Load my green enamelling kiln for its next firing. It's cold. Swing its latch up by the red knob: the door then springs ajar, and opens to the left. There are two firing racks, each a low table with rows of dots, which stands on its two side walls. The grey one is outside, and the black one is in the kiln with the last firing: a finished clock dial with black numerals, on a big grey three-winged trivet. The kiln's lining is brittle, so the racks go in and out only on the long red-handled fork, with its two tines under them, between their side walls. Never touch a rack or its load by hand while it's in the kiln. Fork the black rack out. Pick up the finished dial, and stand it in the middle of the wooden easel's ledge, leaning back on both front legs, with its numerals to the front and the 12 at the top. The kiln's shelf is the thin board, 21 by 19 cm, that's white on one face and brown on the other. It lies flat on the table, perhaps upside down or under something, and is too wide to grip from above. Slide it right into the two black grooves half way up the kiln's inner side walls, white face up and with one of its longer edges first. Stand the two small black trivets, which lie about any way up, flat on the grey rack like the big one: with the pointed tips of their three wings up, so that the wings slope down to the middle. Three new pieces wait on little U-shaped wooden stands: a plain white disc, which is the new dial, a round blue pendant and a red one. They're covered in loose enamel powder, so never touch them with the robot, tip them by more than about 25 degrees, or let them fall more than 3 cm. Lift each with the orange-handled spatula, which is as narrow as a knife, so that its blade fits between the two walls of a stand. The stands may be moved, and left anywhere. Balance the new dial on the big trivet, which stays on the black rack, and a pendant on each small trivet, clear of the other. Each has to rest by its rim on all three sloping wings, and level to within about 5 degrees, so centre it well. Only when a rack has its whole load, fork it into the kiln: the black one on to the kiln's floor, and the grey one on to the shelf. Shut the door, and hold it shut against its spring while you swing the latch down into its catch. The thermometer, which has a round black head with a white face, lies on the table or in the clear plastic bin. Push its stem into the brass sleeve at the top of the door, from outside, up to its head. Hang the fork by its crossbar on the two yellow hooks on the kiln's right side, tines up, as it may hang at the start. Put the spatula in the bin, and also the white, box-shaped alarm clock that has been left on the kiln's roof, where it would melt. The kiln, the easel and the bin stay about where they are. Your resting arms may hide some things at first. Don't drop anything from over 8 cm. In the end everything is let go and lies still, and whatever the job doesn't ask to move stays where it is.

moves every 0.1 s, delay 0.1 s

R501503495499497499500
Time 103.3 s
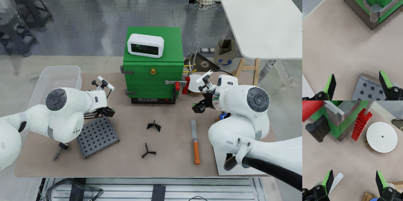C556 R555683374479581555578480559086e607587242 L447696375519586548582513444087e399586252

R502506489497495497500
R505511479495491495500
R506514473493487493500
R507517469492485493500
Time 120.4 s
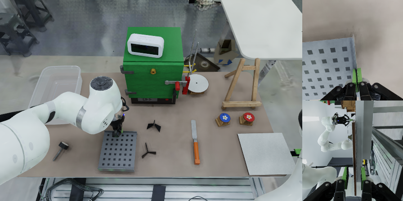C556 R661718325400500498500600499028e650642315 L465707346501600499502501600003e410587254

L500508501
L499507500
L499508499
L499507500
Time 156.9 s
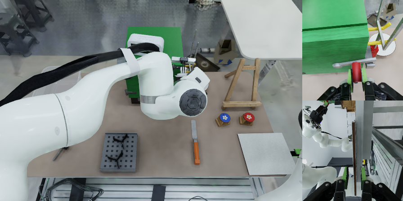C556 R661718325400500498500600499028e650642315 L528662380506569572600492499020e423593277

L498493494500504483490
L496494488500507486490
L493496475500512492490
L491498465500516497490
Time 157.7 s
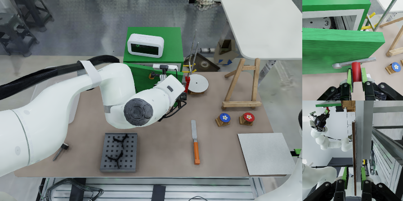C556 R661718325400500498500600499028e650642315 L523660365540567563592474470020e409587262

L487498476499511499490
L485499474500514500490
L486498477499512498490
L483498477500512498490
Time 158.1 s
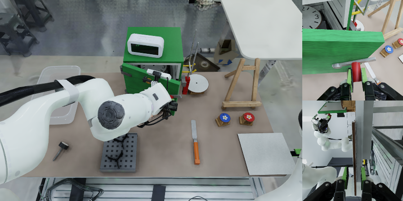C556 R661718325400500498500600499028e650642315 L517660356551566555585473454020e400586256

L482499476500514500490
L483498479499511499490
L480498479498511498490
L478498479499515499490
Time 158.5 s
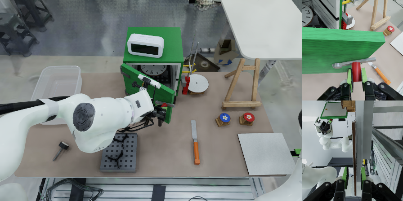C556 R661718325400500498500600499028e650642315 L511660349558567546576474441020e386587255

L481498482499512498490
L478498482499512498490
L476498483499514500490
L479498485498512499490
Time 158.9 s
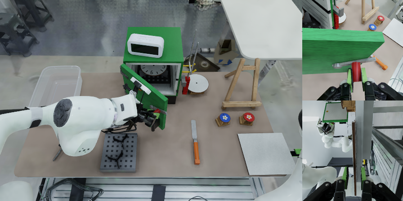C556 R661718325400500498500600499028e650642315 L502660342566567533562475426020e369592258

L476498485498512498490
L475499486500514499490
L478499488499512499490
L474499489498512499490
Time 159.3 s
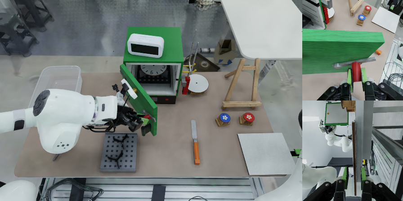C556 R661718325400500498500600499028e650642315 L492660336572567520548473416020e351602260

L473499489500514499490
L477499491499512499490
L475499492498512498490
L474500493499514500490
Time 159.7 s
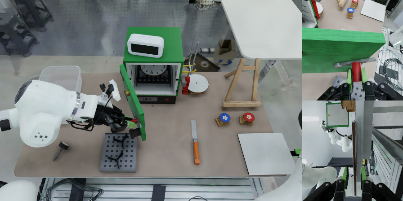C556 R661718325400500498500600499028e650642315 L482660334574567508533474409020e338614261

L477499494499512499490
L475499496498512498490
L473500496499514499490
L476500497499512500490
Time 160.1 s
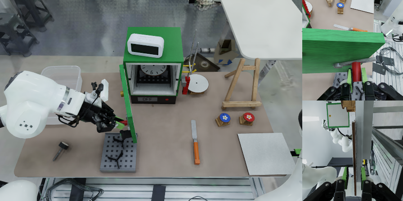C556 R661718325400500498500600499028e650642315 L473660333574567495517474405020e332622261

L475499499498512499490
L474500500499515500490
L477500500498513499490
L477500502498512499490
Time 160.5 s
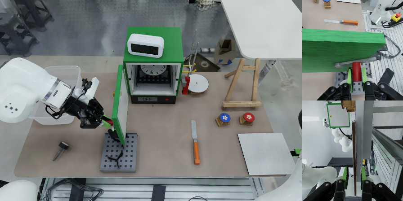C556 R661718325400500498500600499028e650642315 L459660334571567479497473404020e328628264

L475500503500515499490
L477500503499512500490
L478499505497512500490
L476500506499515499490
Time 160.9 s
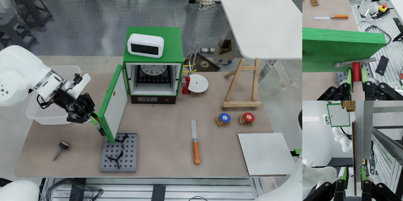C556 R661718325400500498500600499028e650642315 L451660336567568469482474405020e328631268

L478500506498513499490
L480500507497512500490
L480500508499513500490
L478500509498513500490
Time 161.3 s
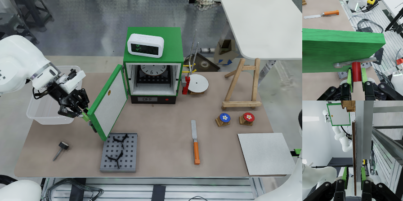C556 R661718325400500498500600499028e650642315 L441660341559568456463475411020e329632276

L484500508497510500490
L487500506499509500490
L488500505499508500490
L490500504498507500490
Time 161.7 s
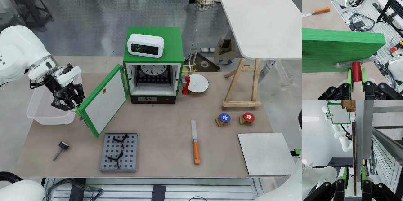C556 R661718325400500498500600499028e650642315 L435660345553568449452474416020e332632284

L492500502498506500490
L494500500499504499490
L495500500499503500490
L495500500499504500490
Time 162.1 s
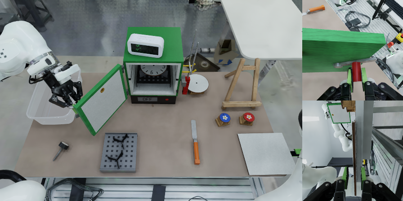C556 R661718325400500498500600499028e650642315 L433660347550568446448474419020e334632288

L493500501498505500490
L493500501498505500490
L496500499498503500490
L498500497
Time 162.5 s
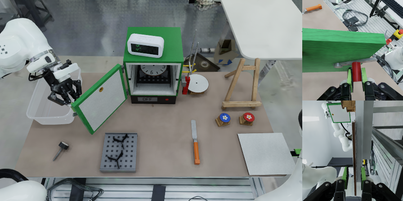C556 R661718325400500498500600499028e650642315 L431660349547568444444474421020e335632290

L499500496
L499500496
L499500496
L499500496
L499500496
L499500496
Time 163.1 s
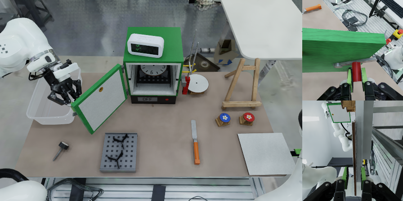C556 R661718325400500498500600499028e650642315 L431660349547568443444473421020e335632290

L499500496
L499500496
L499500496
L499500496
L499500496
L499500496499501500520
L499500496499501500520
L499500496499501500520
L501501499500500499512
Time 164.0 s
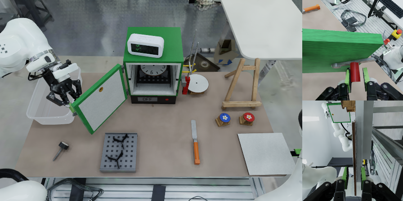C556 R661718325400500498500600499028e650642315 L430659348547567442443473422036e335632290

L502502500
L502502500
hold
hold
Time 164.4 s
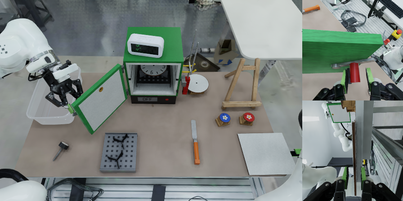C556 R661718325400500498500600499028e650642315 L431660348547567443443473422040e335632290

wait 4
L496496504
L493491507
L488484513
L486479515
L488482514
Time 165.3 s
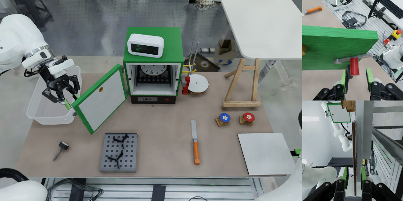C556 R661718325400500498500600499028e650642315 L427655352548567443444474422040e336632291

L491487510
L497495504
L499498501
hold
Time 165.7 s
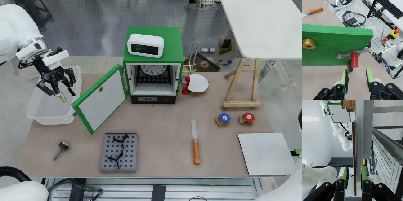C556 R661718325400500498500600499028e650642315 L424652355548567443443473422040e339630294

hold
hold
hold
hold
hold
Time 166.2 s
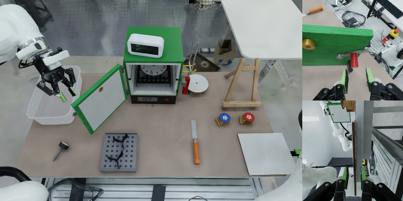C556 R661718325400500498500600499028e649642315 L424651355547567443443473422040e339630294

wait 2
R494500500
R487500500
R482500501501501499500
R482500501
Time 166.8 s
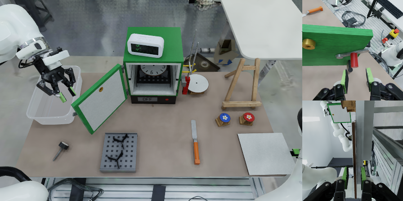C556 R656718325400499498499600500028e648640316 L424651355547567443443473422040e339630294

R484499501
R485499501
R491500501500500500472
R497500500500500500472
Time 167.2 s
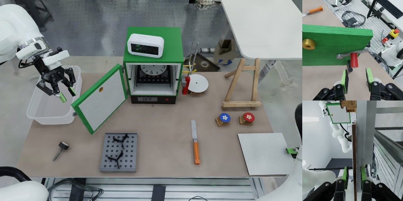C556 R651717326400500499500600500025e644637316 L424651355547567443443473422040e339630294

R502501500500500500475
R502501500500500500484
R501501500500500500492
R500500500500500500492
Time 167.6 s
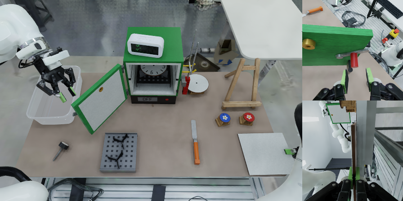C556 R651717326400500499500600500007e644636316 L424651355547567443443473422040e339630294

R500500500500500500492
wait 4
R500495500
R500489500
R500480500
R499474499
R499479499
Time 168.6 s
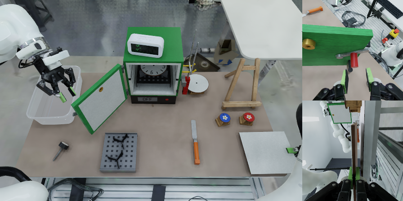C556 R651711326400500499500600500007e643633315 L424651355547567443443473422040e339630294

R498485499
R499494499
R499497499
R499498500
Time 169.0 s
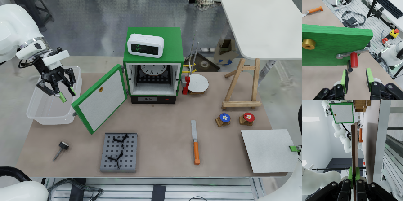C556 R651708326400500499500600500007e642630314 L424651355547567443443473422040e339630294

R499498500
R499498500
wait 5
R492496501 L501490499500500500488
R485492503 L503481499501499501488
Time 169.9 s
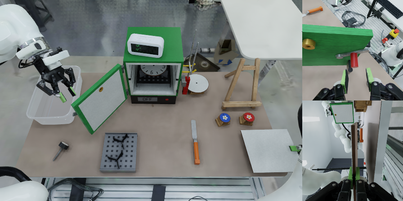C556 R650707326400499499499600500007e640628314 L424651355548566442443473422037e339629293

R475487505 L504470499503499501491
R472486507 L506466498504499501500
R472486507 L505466498503498500500
R472487507 L508471497506496501500
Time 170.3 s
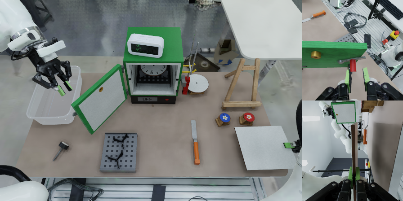C556 R639701328400499498499600500007e633620312 L427637354548570447445477420028e342624292

R470487508500502499493 L512475496508495501500
R468486508 L515478494510495501500
R468486508 L515490494511495501500
R469486508 L515500494512494501500
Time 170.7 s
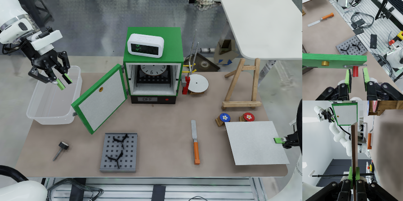C556 R627694331400500499500600500007e625611306 L432628352550577460450488414028e342619286

R469487508 L516506493512493501500
R468487508 L516505493511493500500
R468488509 L516504494511494500500
R468488509500502500493 L517504494512494500500
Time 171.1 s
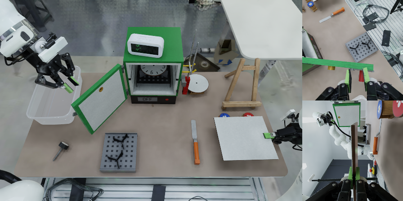C556 R613689334400500499500600500007e618602298 L439630350552583478458502409028e339618276

R468488509 L516504493512494501500
R468488508 L515504492512494501500
R469488509 L515504493512494500500
R468489509 L516503493512493500500
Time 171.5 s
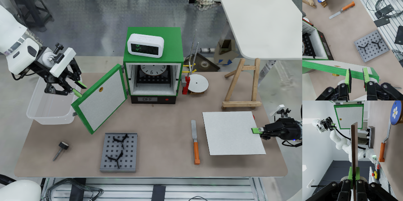C556 R600683337400500499500600500007e615595287 L446631348552586496465517408028e336618268

R468489509 L516504493512493500500
R468489509 L516503494512494501500
R467489510500502500493 L516503494512494501500
R467490510 L515502494512494500500
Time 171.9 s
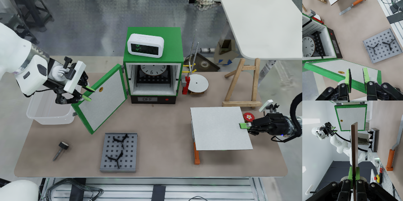C556 R586678340400500500500600500007e614590276 L453633345550586515473532409028e335618261

R467491510 L515502493512494500500
R468491510 L514503493512494500500
R467491511 L515502493512494500500
R467491510 L516502493512494500500
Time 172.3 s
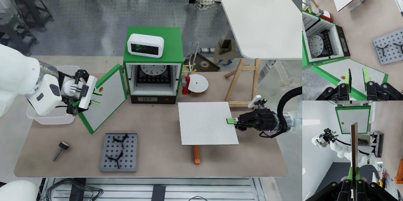C556 R572675343400499500499600500007e615588267 L459634342547582533480546414028e336616254

R467491510 L516502494512494500500
R467491510500502500493 L516502495513493501500
R467491510 L516501494513493501500
R466492510 L516501493512494500500
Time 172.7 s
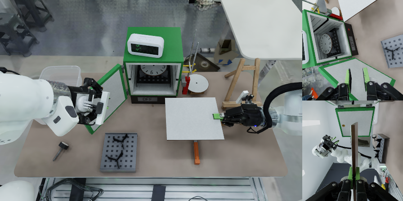C556 R558671346400499501499600500007e615587263 L466635340542575551486561422028e339613247

R466493511 L516501494512494500500
R466493511 L515501495512494500500
R467493511 L516501494513494500500
R467493511500502500493 L516500494513494500500
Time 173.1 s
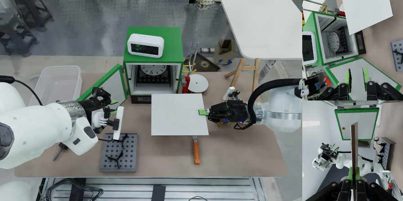C556 R544668350400499501499600500007e613587262 L472636337537566565491573432028e345608239

R466494511 L515501494512494500500
R465495510 L518500493513494501500
R466495512 L519501492514494501500
R472497511 L517501493512494500500
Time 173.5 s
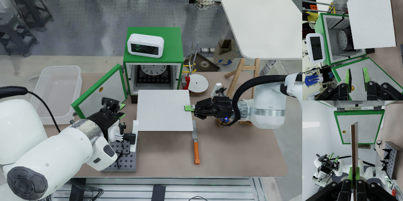C556 R530666353400499502499600500007e610587263 L479638335529554579495584445028e354603232

R478498509 L518501493514493500500
R483497508 L521499492517492500500
R491498506 L526501489519491501500
R496500504 L527502489518492501500
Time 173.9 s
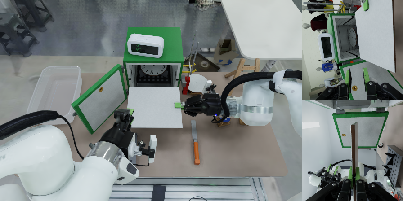C556 R522665355400499502499600500007e608587265 L487639331519535592499593464028e368598226

R501500503 L525502490518492500500
R501499503 L525505490518492500500
R500499503 L521517491515493500500
R500499503 L517526494511495500500
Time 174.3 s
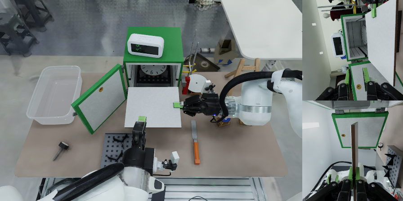C556 R522665355400499502499600500007e607587265 L496643327508513599500599487028e385592226

L513529495509497500500
L510525495507498500500
L508522496505499499500
L505518499503499499500
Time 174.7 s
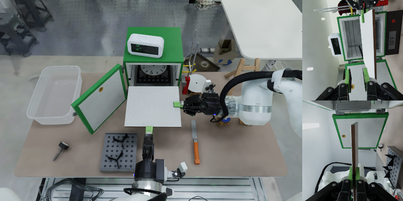C556 R522665356400499503499600500007e607587265 L499656326503504600500600496028e400588233

L505514498
L504510497502500499500
L503506498
L503505498
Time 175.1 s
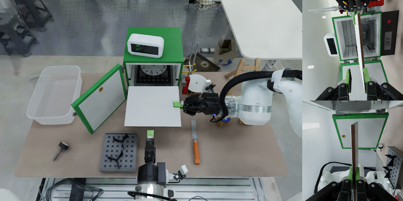C556 R522665356400499503499600500007e607587266 L500662325502503600500600497028e406587239

L503505499502501500500
L503505498
L503505498
L503504498
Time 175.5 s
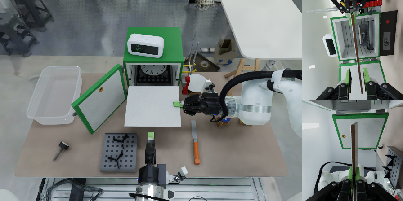C556 R522665356400499503499600500007e607587266 L500665325502502600499600498028e409587242

L503503498502500499500
L503502499e506500508
L503500499
L502497499
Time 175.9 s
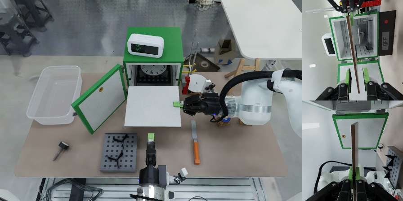C556 R522665356400499503499600500007e607587266 L501667325502501600499600499028e411587244

L502496498
L501497498
L501497498
L501498499
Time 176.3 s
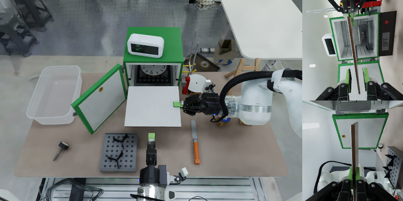C556 R522665356400499503499600500007e607587266 L501666325502500600500600500028e411587244

hold
hold
hold
L500500506
L501500513
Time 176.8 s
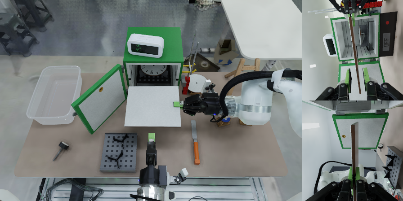C556 R522665356400499503499600500007e607587266 L501665325502500600500600500028e411587244

L501501518
L502501518499500499500
L502500510
L502499509
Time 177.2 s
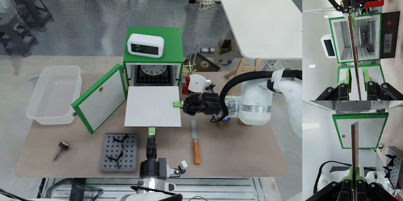C556 R522665356400499503499600500007e607587266 L501666332502501600501600499028e412587246

L501499509
L501500512
L501501509
L502500506500500499500
